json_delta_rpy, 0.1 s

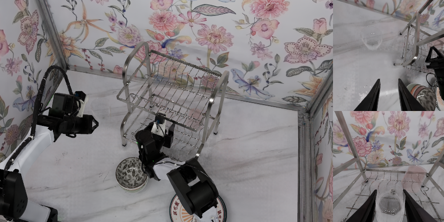R 465 -1 132, 98 -15 -15, -15 -99 1, 52. L 363 259 178, 59 -26 -76, -1 -95 32, 36. Camera -251 -175 1204, 58 14 -80, 24 -97 0

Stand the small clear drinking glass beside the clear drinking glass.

{"right": {"position": {"x": -13.2, "y": 3.3, "z": 5.5}, "rotation": {"roll": 0.9, "pitch": 0.1, "yaw": 1.7}, "grip": 0.51}, "left": {"position": {"x": -6.5, "y": -3.5, "z": 1.6}, "rotation": {"roll": -0.7, "pitch": -1.3, "yaw": -1.3}, "grip": 0.40}}
